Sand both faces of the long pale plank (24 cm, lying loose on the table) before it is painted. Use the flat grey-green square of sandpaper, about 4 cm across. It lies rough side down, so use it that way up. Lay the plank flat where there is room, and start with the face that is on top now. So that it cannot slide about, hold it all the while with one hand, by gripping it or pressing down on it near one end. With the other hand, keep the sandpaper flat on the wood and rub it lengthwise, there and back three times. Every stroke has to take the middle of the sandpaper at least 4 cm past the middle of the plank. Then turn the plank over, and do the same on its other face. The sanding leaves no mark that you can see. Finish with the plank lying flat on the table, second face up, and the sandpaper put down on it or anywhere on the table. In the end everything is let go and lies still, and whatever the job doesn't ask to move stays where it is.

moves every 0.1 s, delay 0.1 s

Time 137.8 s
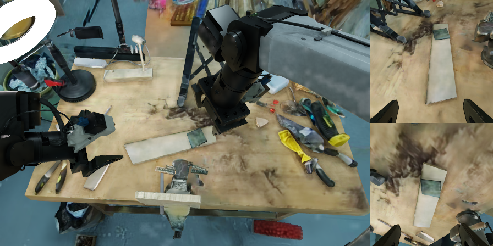C560 R516615320479598504543513411071 L466623311577554534531516406077

R504497495 L511480494504506491500
R504498495 L511481494504506491500
R504498495 L511481494504506492500
R504498495 L511481494504507492500
R504498496 L510481494504506491500
R504497496 L510481494504506491500
R503497497 L511481494504506491500
R503498497 L511481494504507491500
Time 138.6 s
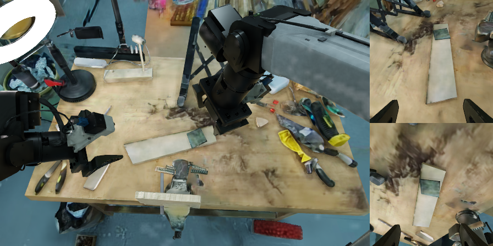C560 R517615319479598504543513410071 L466623311577553535531516406077

R503498497 L511481494504507491500
R503498497 L511481494504507491500
R503498498 L511481494503506492500
R503498498 L511481494503506492500
R502498498 L511481494504506491500
R501499498 L511481494504506491500
R501499498 L511481494503506492500
R501499498 L511481494503506492500
R502499498 L511481494504506492500
R501499498 L511480494504506492500
L511481494504506492500
L511481494503506492500
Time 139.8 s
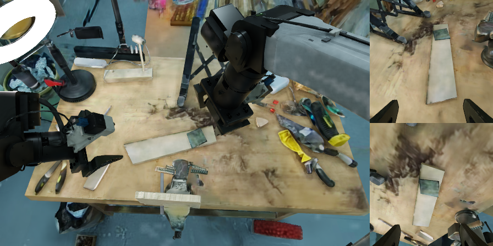C560 R517615319479598504543513410071 L466623311577553535531517406077

L511482494503506492500
L511481494503506492500
L511481494503506492500
L511481494503506492500
L511481494503506492500
L511481494503506492500
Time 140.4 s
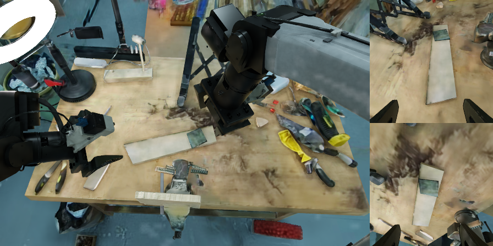C560 R517614319479598504543513410071 L466623311577553535531517406077

done
